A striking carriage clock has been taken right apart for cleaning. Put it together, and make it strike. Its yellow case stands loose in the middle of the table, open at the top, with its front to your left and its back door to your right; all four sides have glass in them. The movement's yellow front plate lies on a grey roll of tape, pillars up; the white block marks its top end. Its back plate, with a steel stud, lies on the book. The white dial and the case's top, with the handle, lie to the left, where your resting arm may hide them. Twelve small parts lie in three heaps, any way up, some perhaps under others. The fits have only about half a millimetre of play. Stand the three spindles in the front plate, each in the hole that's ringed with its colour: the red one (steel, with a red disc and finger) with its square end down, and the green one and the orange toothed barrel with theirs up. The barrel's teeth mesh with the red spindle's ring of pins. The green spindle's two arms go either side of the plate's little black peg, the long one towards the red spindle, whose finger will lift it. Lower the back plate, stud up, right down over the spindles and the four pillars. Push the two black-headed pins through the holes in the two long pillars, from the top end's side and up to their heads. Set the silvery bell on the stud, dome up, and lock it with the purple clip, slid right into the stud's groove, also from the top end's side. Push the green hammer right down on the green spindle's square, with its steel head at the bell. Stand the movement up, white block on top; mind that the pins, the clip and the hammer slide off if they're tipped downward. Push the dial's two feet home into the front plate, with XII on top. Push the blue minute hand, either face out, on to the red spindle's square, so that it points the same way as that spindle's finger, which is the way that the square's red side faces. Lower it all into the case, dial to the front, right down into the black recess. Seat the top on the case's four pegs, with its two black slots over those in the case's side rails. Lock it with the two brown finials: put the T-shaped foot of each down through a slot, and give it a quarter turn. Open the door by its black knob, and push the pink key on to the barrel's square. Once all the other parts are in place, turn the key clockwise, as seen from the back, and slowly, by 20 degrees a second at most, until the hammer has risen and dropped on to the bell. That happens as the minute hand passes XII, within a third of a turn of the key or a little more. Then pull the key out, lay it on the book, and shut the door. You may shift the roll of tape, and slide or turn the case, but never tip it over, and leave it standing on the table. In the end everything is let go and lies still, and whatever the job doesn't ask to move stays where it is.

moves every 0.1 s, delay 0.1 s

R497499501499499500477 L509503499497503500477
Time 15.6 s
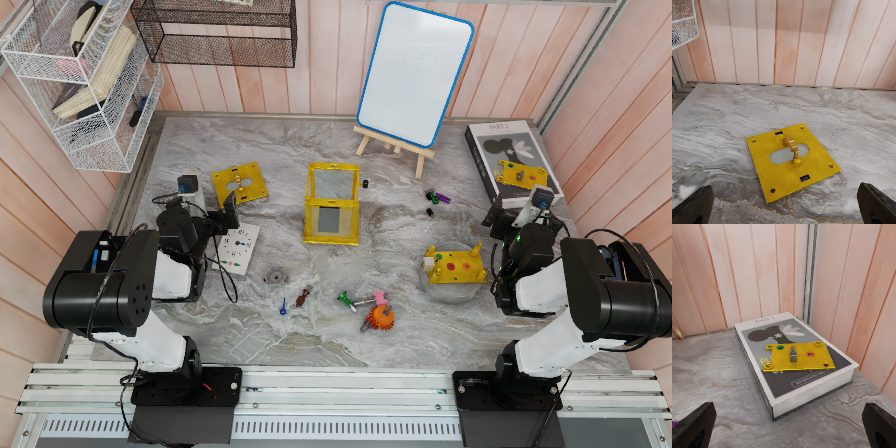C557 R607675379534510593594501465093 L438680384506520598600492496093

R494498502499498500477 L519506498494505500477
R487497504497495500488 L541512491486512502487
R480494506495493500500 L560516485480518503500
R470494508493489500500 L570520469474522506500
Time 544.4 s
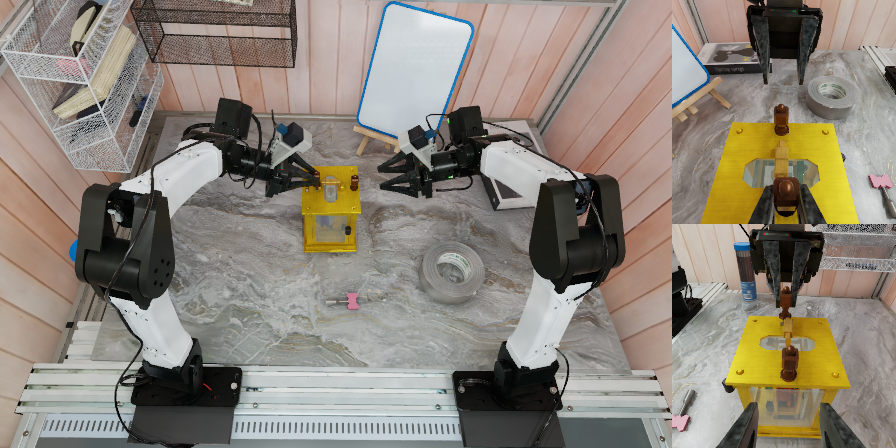C557 R527659380403525496495497600037 L496657378593537506506499400014

L499495500
L497494501
L494493501
L490499500
L486512499496497504490
L483520499493496506490
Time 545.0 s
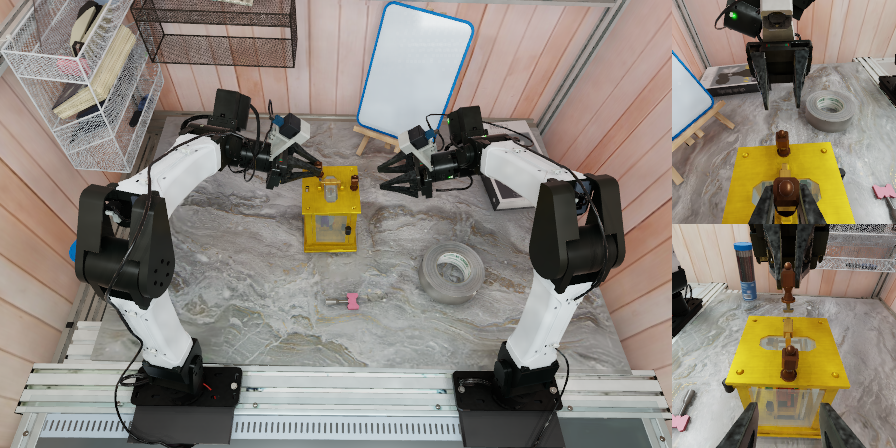C557 R527659380403525496495497600037 L498650378595530503501506400014

L481523500492496506490
L481525501492495507490
L482527501492495507490
L485529500491495508490
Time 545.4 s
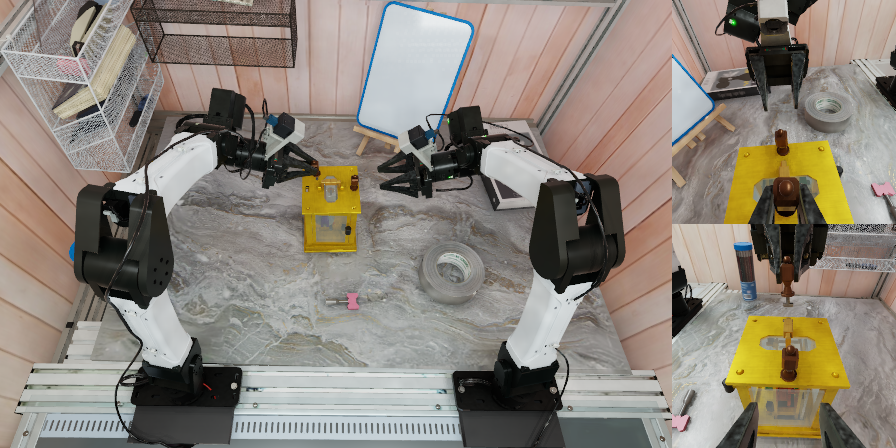C557 R527659380403525496495497600037 L495649378596529502500507400014

L486529500491495508490
L487529500490495508490
L487528501490495508490
L487527501490495508490
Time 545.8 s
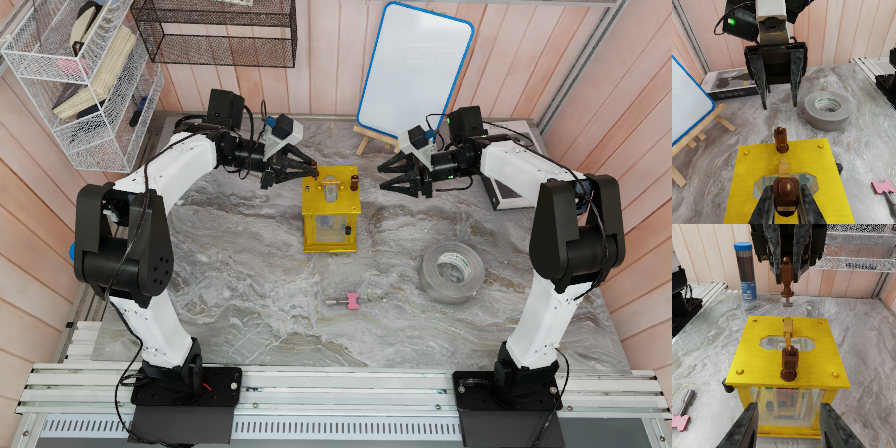C557 R527659380403525496495497600037 L495650378596529502500507400014

L487526501490495508490
L489523501492495507490
L493518500494496507490
L496513500496497506490
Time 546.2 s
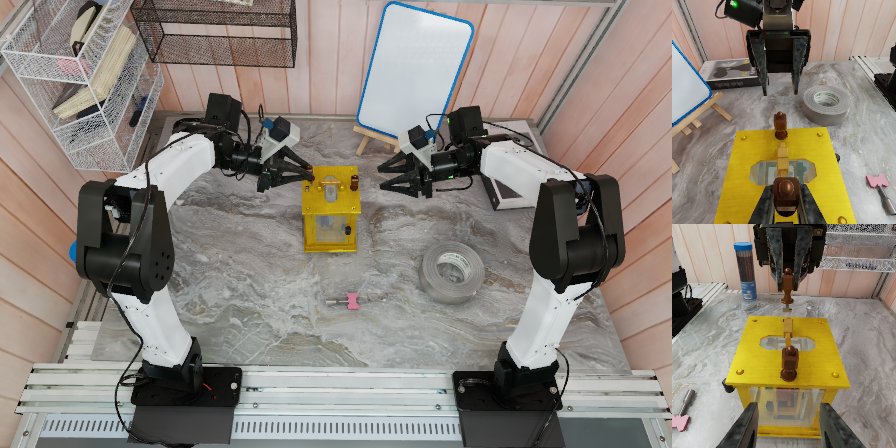C557 R527659380403525496495497600037 L493654378595531502502501400014

L497511499497498504490
L498507499
L499505499
L500502500
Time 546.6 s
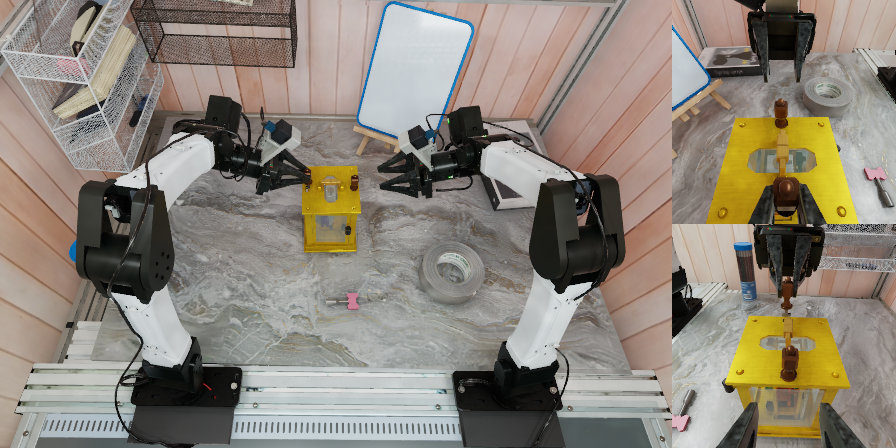C557 R527659380403525496495497600037 L492656378593536503504499400014

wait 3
L500500502
L499501503
L499502503
L499501503
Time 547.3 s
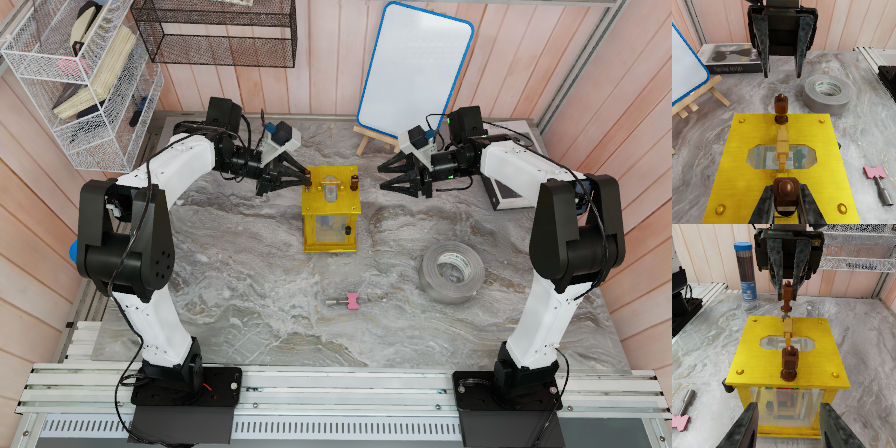C557 R527659380403525496495497600037 L491658379593536503505497400014

L500499502
L501498501
L501497501
L500497501
L501497501
L501497501
L501497501
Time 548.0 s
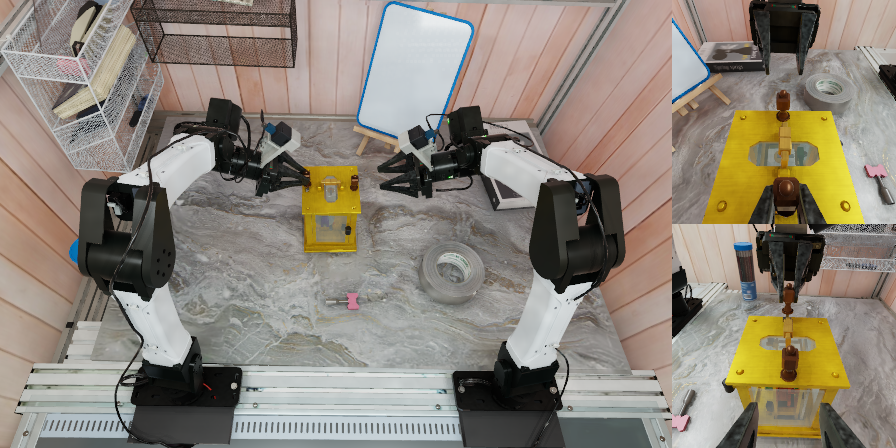C557 R527659380403525496495497600037 L491658379593536503505498400014

L500498500
L500498500
L500498500
L500498500
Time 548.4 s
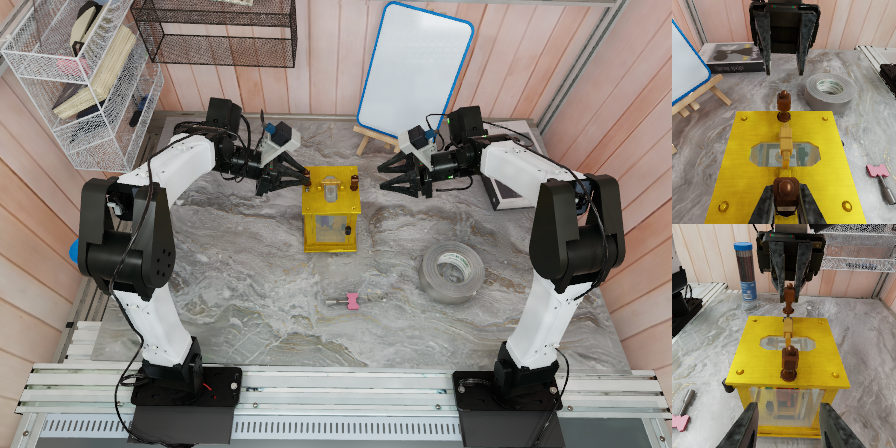C557 R527659380403525496495497600037 L491658379593536504504499400014

L500498500
L501498500
L500499500
hold
L500501500
L500503500
L500505500
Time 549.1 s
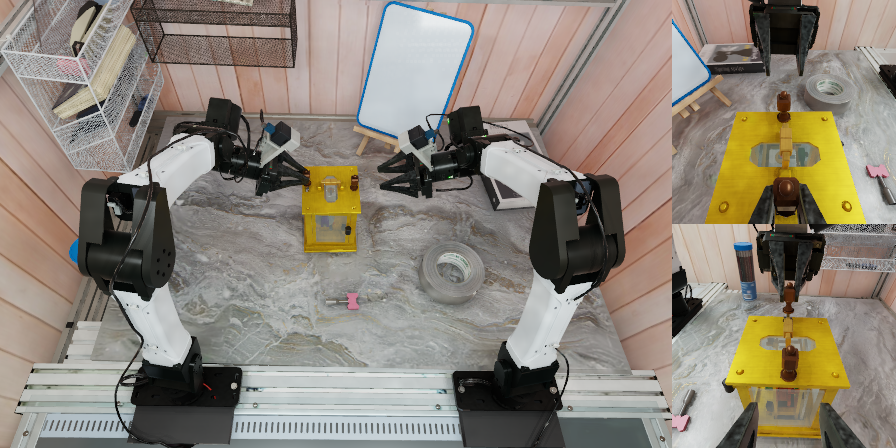C557 R527659380403525496495497600037 L491658379593536503504499400014

L500507500
L500507499
L500507498
L500506498
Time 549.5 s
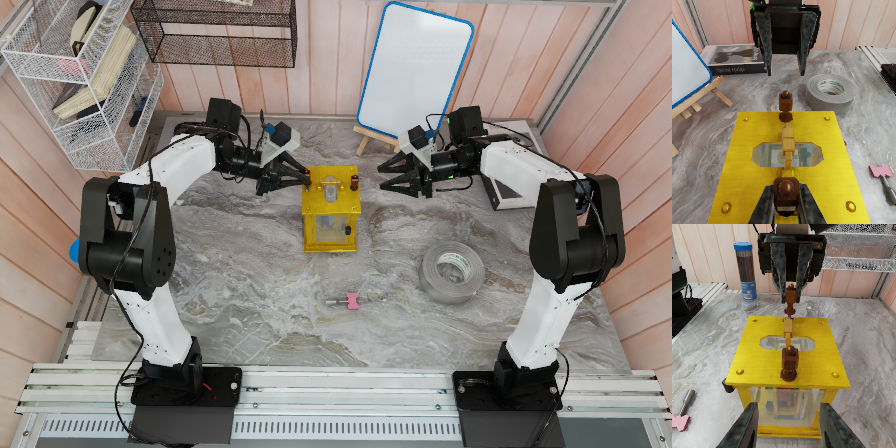C557 R527659380403525496495497600037 L491658379593535504504500400014

L500506498
L500506498
L500506498
L499506498
